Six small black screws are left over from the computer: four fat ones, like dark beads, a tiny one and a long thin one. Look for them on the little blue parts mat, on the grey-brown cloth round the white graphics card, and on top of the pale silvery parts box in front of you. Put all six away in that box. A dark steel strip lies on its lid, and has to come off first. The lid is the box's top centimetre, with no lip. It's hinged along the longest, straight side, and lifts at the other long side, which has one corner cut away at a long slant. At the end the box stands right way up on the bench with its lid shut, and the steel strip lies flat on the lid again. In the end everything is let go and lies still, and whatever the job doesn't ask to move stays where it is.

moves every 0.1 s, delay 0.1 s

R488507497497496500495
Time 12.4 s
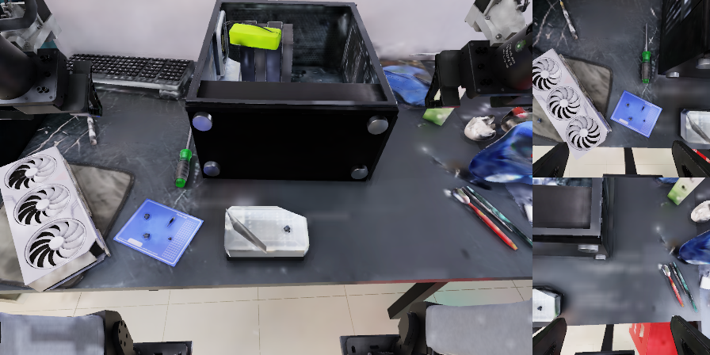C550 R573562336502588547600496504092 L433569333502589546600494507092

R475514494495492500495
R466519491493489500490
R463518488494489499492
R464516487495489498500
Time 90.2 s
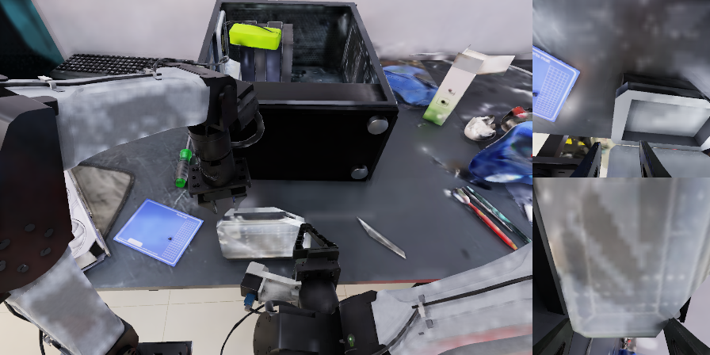C550 R518617310493523597497403523079 L482620325507599493596495527035

L464505492503479504506
L460506489502474504500
L461505489503472504500
L465504490503472504500
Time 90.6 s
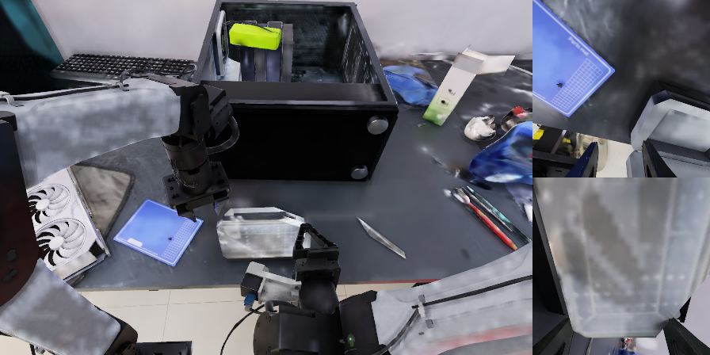C550 R518617310493523597497403523079 L474622323507600496589496546040

L467504490503472505500
L468504491503471505500
L468503491504470505500
L468503491504470505500
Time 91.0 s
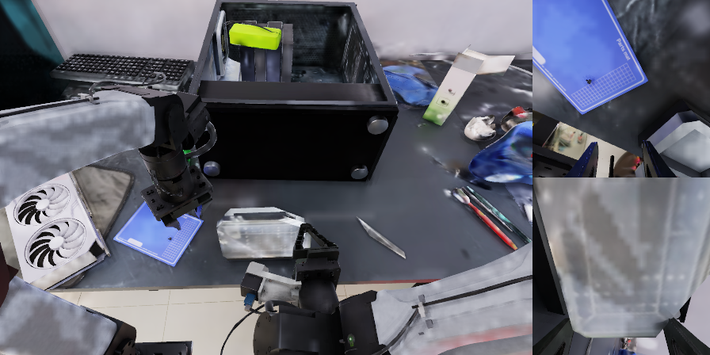C550 R518617310493523597497403523079 L466624322505600500574497567040

L468503490503470505500
L469504492503471506500
L470505494502472506500
L477508502502479505500
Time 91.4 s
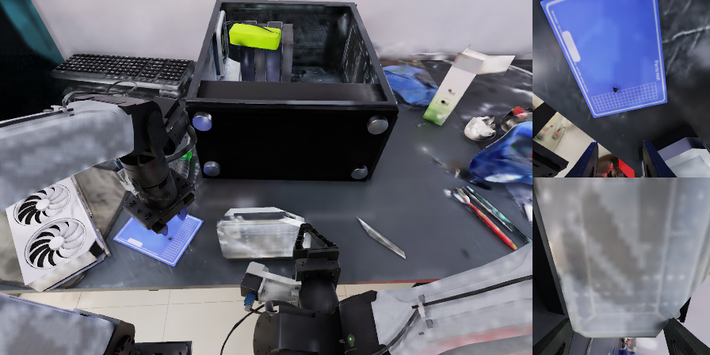C550 R518617310493523597497403523079 L459624321501600503554497584040

L484511508501486504500
L489510505500491504500
L490514500499494503500
L490513498500495503500
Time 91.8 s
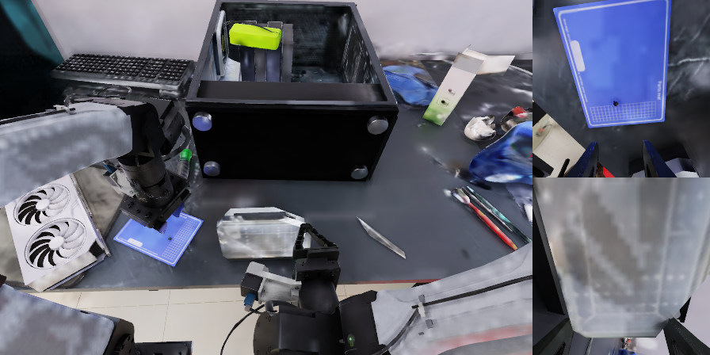C550 R518617310493523597497403523079 L458627325500600505546495589040

L489516495499496503500
L489516492497496503500
L489515492497496503500
L489514493498496503500
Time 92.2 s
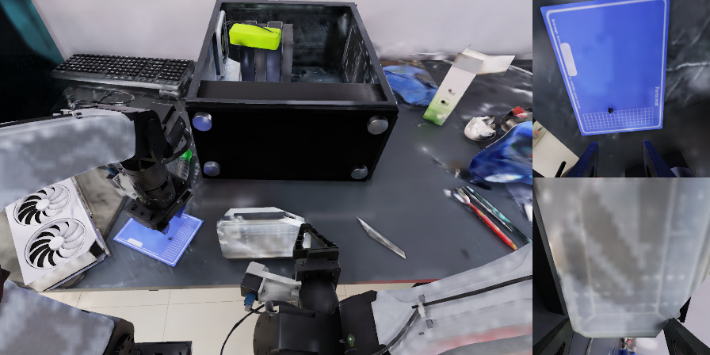C550 R518617310493523597497403523079 L458630325500600506545495589040

L490515493498496503500
L490514492498496503500
L489511492497496503500
L490507492498496503500
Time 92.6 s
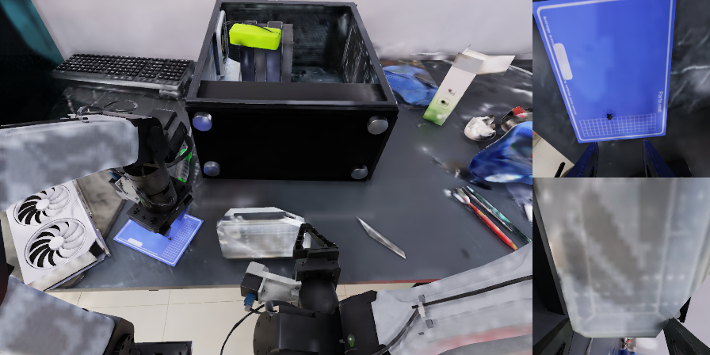C550 R518617310493523597497403523079 L458633325500600506545495589040

L490506493498497503500
L490505493498497503500
L490505493498497503500
L492504495499497503500
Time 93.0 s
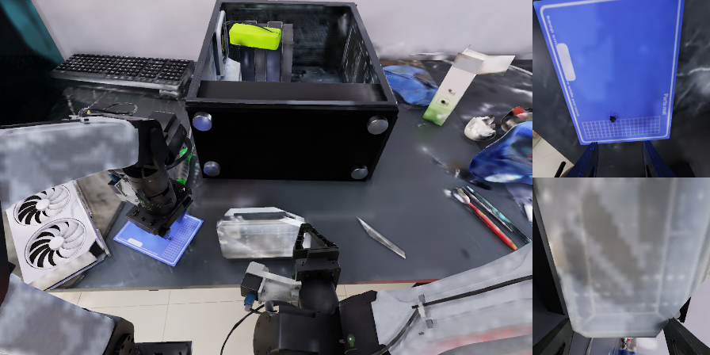C550 R518617310493523597497403523079 L456633324499600504544497590040

L495502497
L497501499
hold
hold
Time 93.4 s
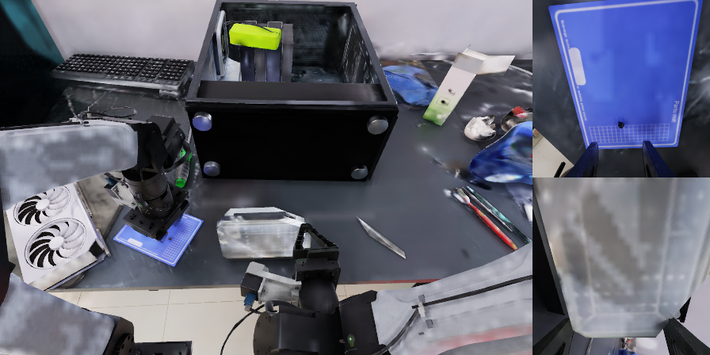C550 R518617310493523597497403523079 L455634323497600504543498590040

hold
hold
L500503500500493499496
L500507500500485499500
L500510500500481499493
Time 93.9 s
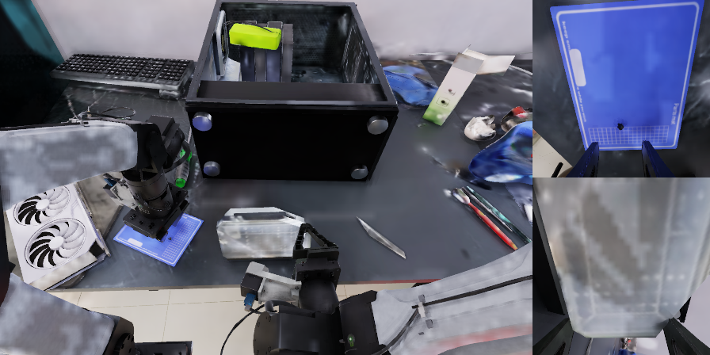C550 R518617310493523597497403523079 L455635324496600505538497593037

L501512499499482500495
L501511498498484500500
L501511498498490500500
L501511498499494500500
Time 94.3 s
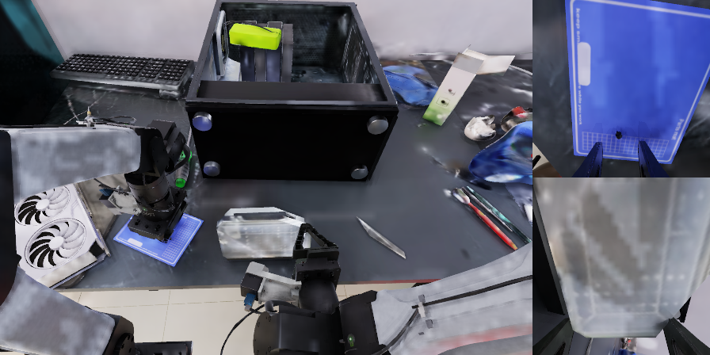C550 R518617310493523597497403523079 L455638325496600504522497598033

L501511498499497500500
L501510497
L501507498
L501504498
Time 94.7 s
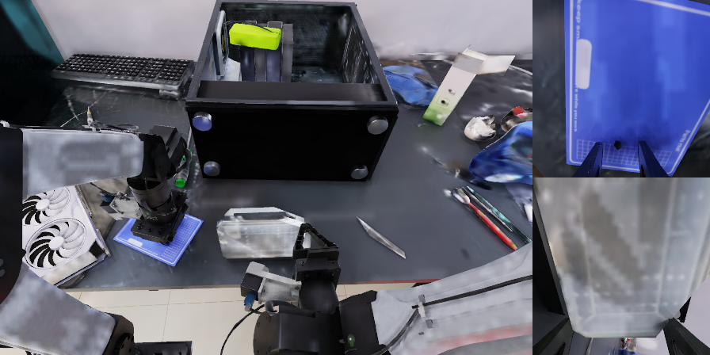C550 R518617310493523597497403523079 L454640324496600504519497598033

L501502499
L501502499
L501502499
L501502499
L501502499
hold
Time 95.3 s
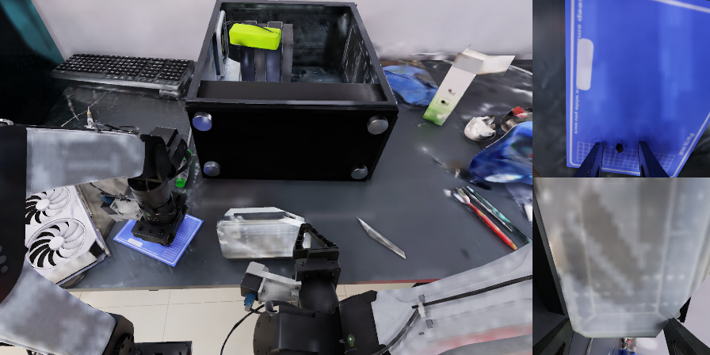C550 R518617310493523597497403523079 L454641324496600503519497598033

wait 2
L501501500499500500495
L501502500499500500495
L501502500499500500492
L500502499499500500492
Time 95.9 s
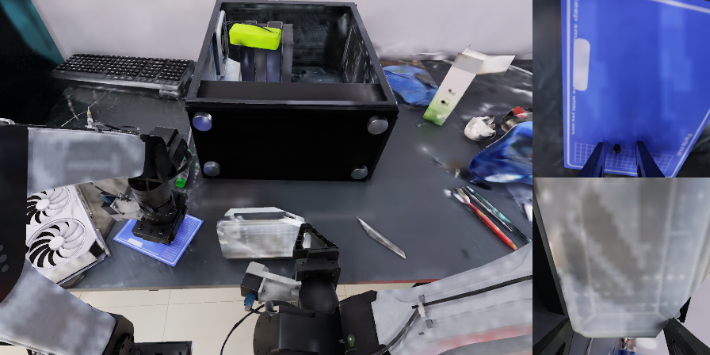C550 R518617310493523597497403523079 L455641325496600504519496598026

L500502499499500500492
L500502498499500500492
L500502498499500500492
L500502497499500500492
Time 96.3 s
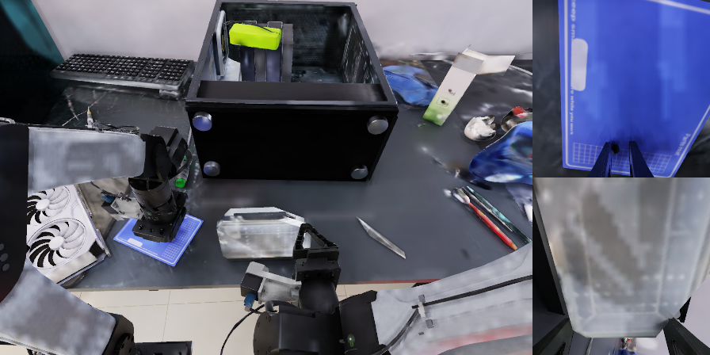C550 R518617310493523597497403523079 L455641325496600504519496598014

L500502497499500500494
L500501497499500500495
L501499498499501500495
L500499498499500500495
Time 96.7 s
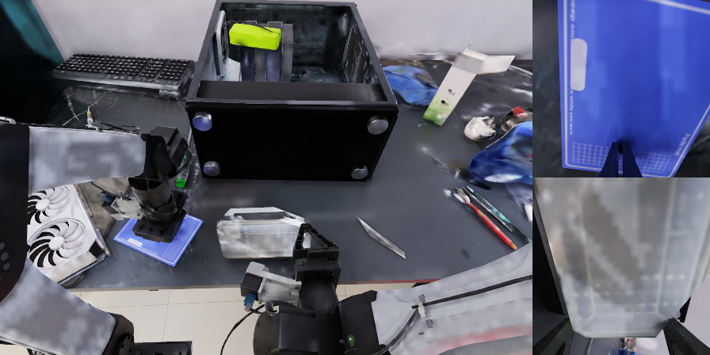C550 R518617310493523597497403523079 L455641325496600504519496598005

L500499498499500500495
L500499498499500500495
L500499498499500500506
L500499498
L503484506503501499500
L507468513507502499500
L508454518509503498500
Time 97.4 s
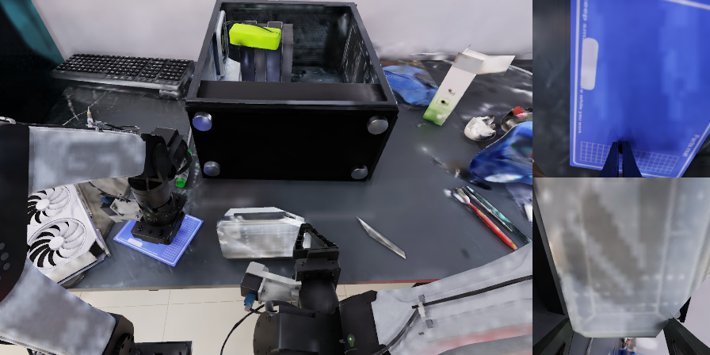C550 R518617310493523597497403523079 L454640322495600500519501598005

L509443522511504497500
L512453517509511497500
L516465513507518497500
L519477509504524497500
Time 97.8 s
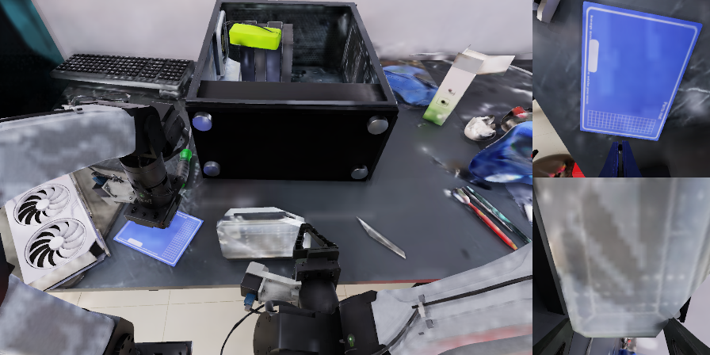C550 R518617310493523597497403523079 L456627325496600503525498597005

L520483509503527496500
L521486509503528495500
L522488508501529495500
L523490507500529495500
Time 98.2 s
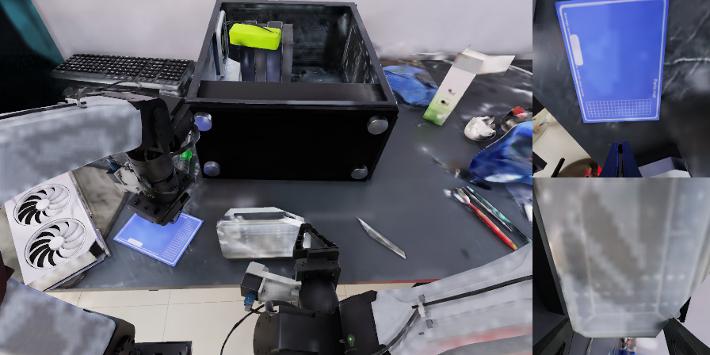C550 R518617310493523597497403523079 L461625324498600502548499588005

L524491507500529494500
L524490507499529494500
L524489508499529494500
L525488510500529494500
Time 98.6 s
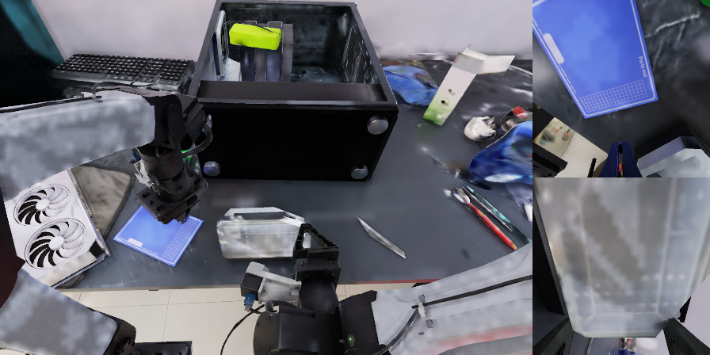C550 R518617310493523597497403523079 L465625324500600497569502572005

L526487510501529494500
L527486510501530494500
L529486509501530493500
L532486509500529493500
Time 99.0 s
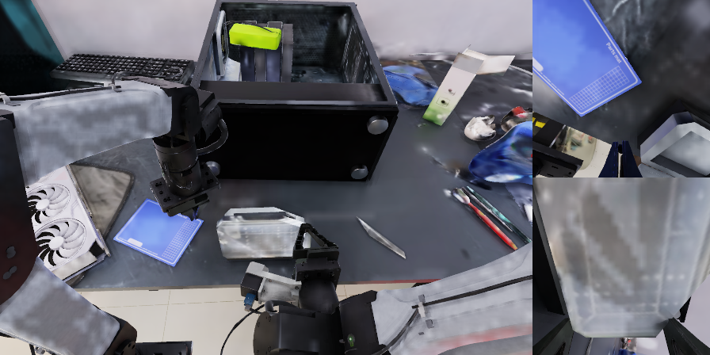C550 R518617310493523597497403523079 L471623324501600494586502551005

L535487509500529493500
L543488509499528493500
L549488508498528494500
L539490507500520494500
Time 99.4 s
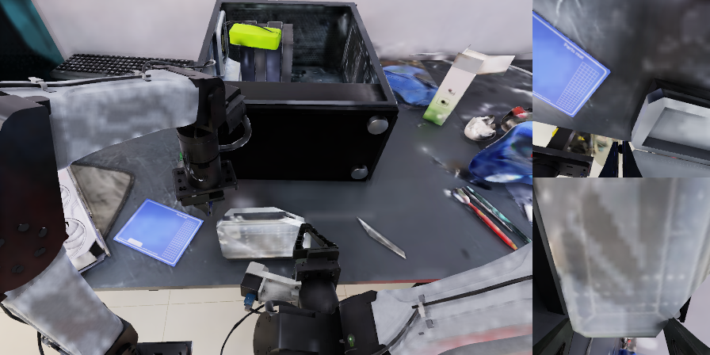C550 R518617310493523597497403523079 L481621324500599489597503525005

L540492506500516494500
L543492505499514494500
L546493505499514494500
L537505502499511494500
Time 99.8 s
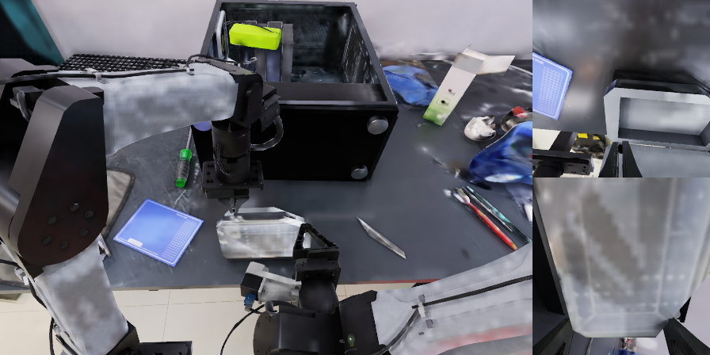C550 R518617310493523597497403523079 L492621325499599486600503509005

L526512501500507494500
L519513501500505495500
L513514498500504496500
L509516495499503497500
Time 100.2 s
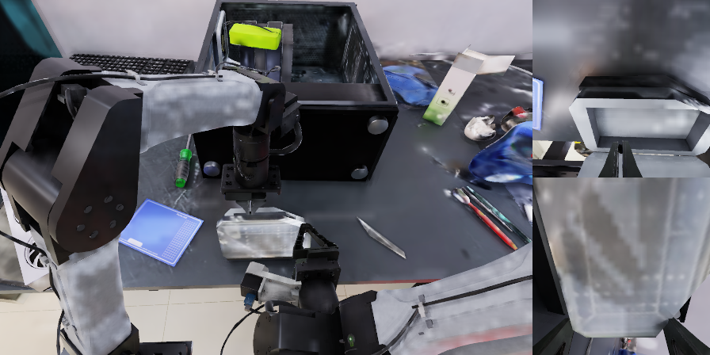C550 R518617310493523597497403523079 L497626326500599486600501505005

L506515494499503497500
L506512495499502497500
L506509495499502497500
L507508496499502497500
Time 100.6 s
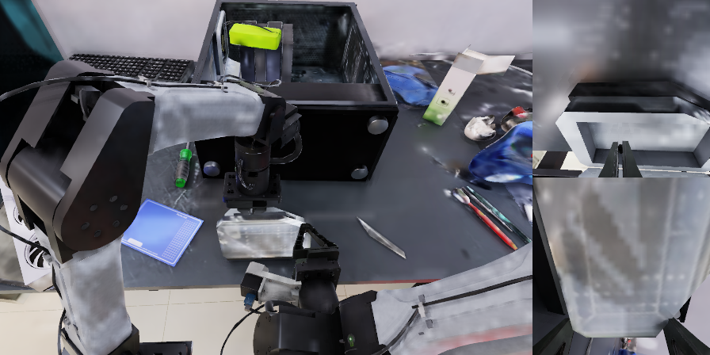C550 R518617310493523597497403523079 L496630325500599486600501504005

L507509496499502497500
L507509496499502497500
L506509495499502497500
L507506496499502497500
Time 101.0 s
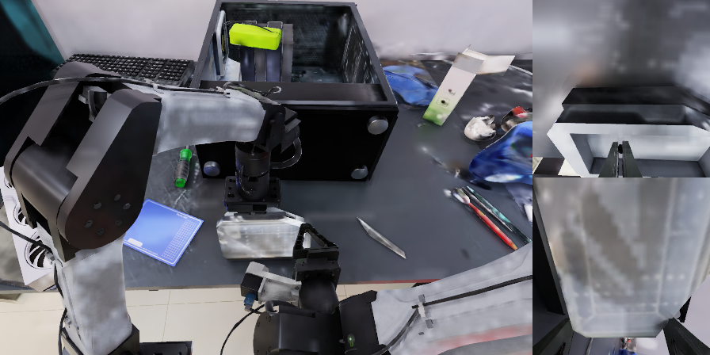C550 R518617310493523597497403523079 L496633325500599486600501504005

L507503496499502497500
L507501497499502497500
L507500497499502497500
L507500497499502497500
L507500498499502496500
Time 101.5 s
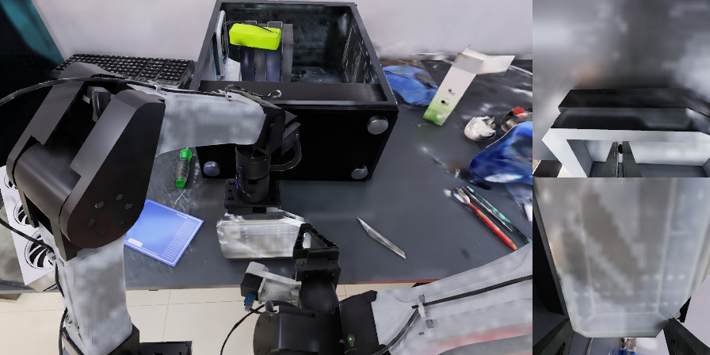C550 R518617310493523597497403523079 L497634324500599485600501504005

L506500498499502497500
L504500498
L502500499
hold
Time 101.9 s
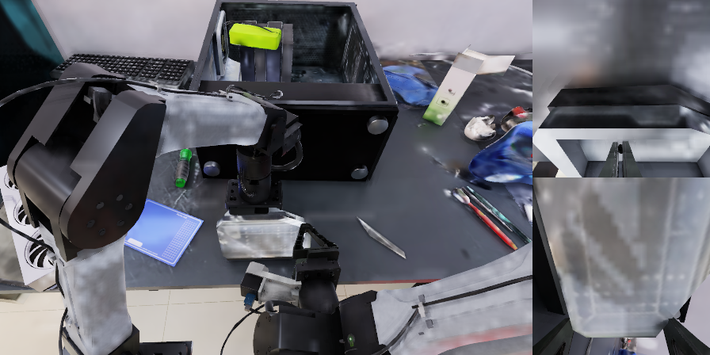C550 R518617310493523597497403523079 L498634324502599485600499503005

hold
hold
hold
L500500501501499500516
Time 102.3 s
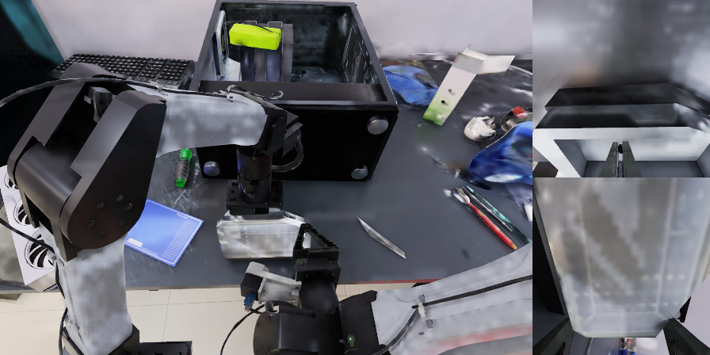C550 R518617310493523597497403523079 L498634324502599484600498502005

L500500501501499500516
L499500500500499500509
hold
hold
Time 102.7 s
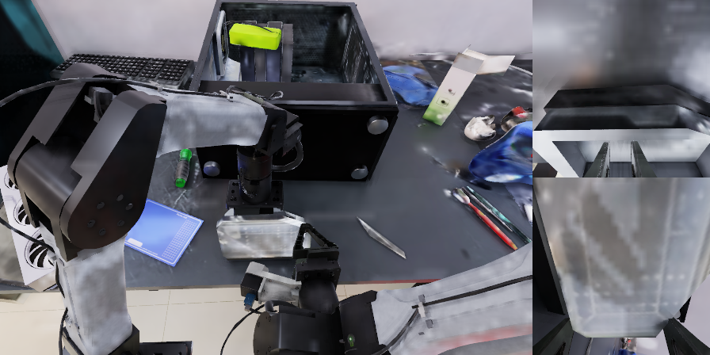C550 R518617310493523597497403523079 L498634324502599485600498502020

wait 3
L502482508503499498500
L504465516506498496500
L505453518507498495500
L506445519509499494500
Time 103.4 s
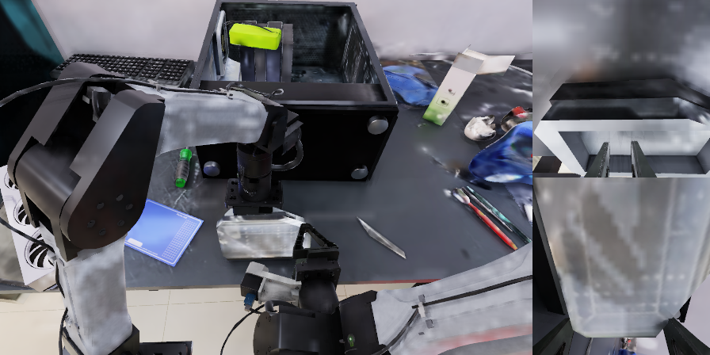C550 R518617310493523597497403523079 L499630324502599484600499502020

L489454514508499495509
L475466511508500496509
L462479507508501498517
L456489501506503500513
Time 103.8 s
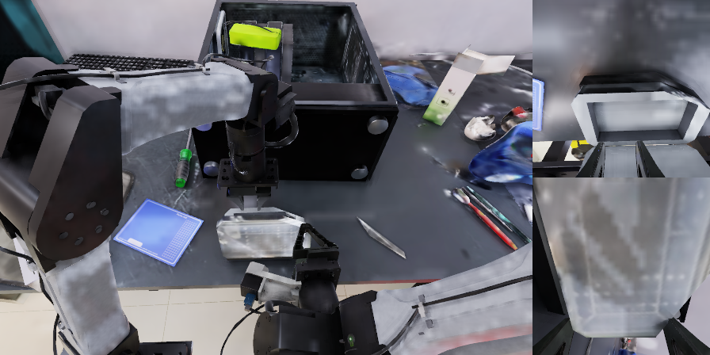C550 R518617310493523597497403523079 L493620326506599489600495504035

L453495499506504501506
L464496503506503501500
L463495502506504501506
L461495502506504502506
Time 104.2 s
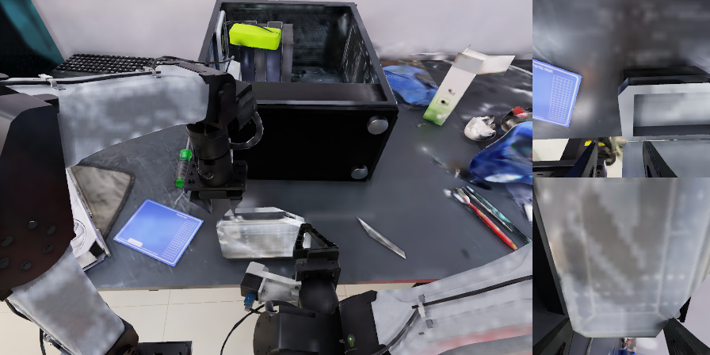C550 R518617310493523597497403523079 L481620324506599490600494503044

L453495500506504502500
L464494502506504502500
L464494501505505502500
L461496501504505502500
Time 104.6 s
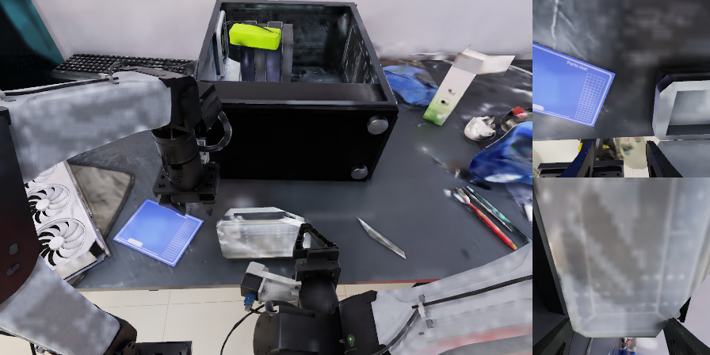C550 R518617310493523597497403523079 L470620323505600492600495502046

L453496500504504502500
L464495501505504502500
L464495500505505502500
L461495500505505502500
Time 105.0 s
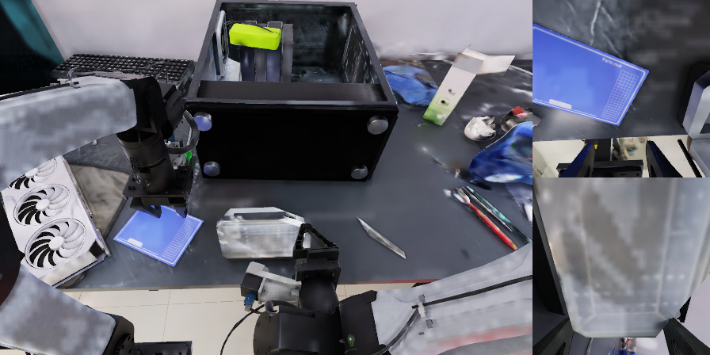C550 R518617310493523597497403523079 L458621322506600493600495501046

L453495499504505502500
L465495500504505502500
L465494500504506502500
L462494500505506502500
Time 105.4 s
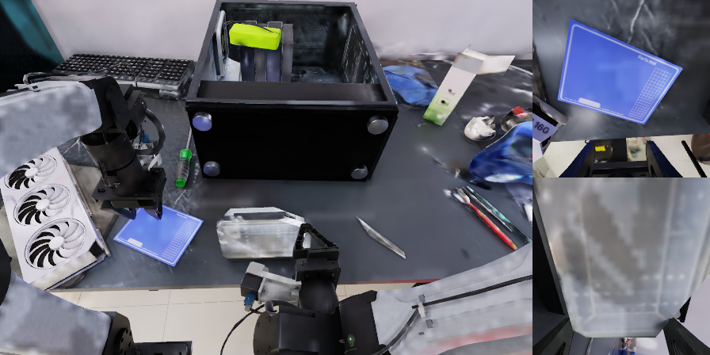C550 R518617310493523597497403523079 L446621321506600494600494501046

L454493499505505502500
L466493499504505502500
L466494499504506502500
L462493500505506502500
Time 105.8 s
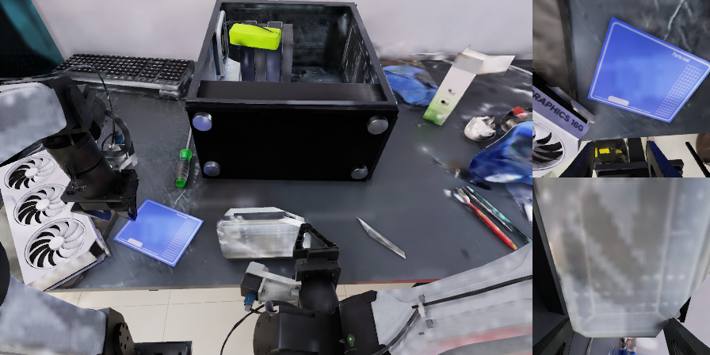C550 R518617310493523597497403523079 L435621320507600496600493500046

L454492500505505502500
L466492502504505502500
L465492504505506502500
L459491507505505503500
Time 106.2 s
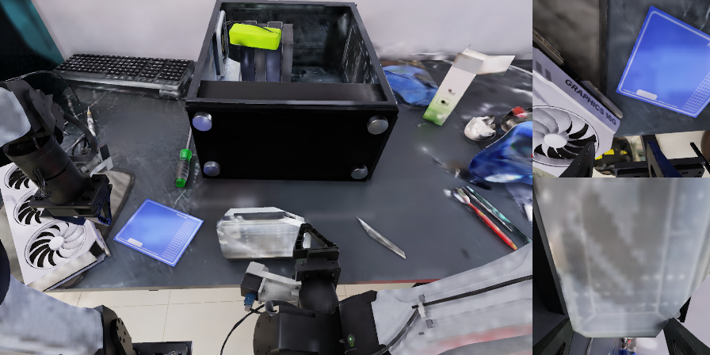C550 R518617310493523597497403523079 L424621318507600497600493499046

L451490507506504503500
L463490507505505502500
L463490506505505502500
L460490507505505502500
